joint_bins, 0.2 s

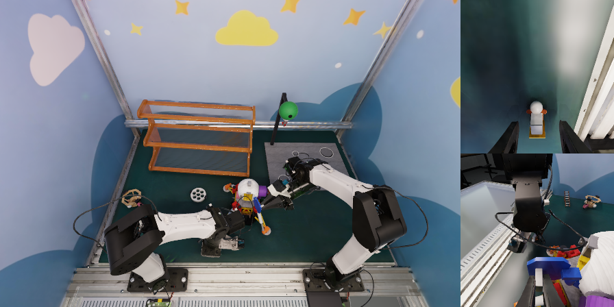R joints 20 95 65 -66 -70 -98, 200 -60 185, -36 87 -34, 92 38 0, 6. L joints -62 88 45 -53 -4 30, 107 131 28, 2 13 -99, -100 4 -2, 44. Camera -138 74 882, 64 -2 -77, 0 -100 2

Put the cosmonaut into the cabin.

128 128 128 128 128 128 0 128 128 128 128 128 128 123
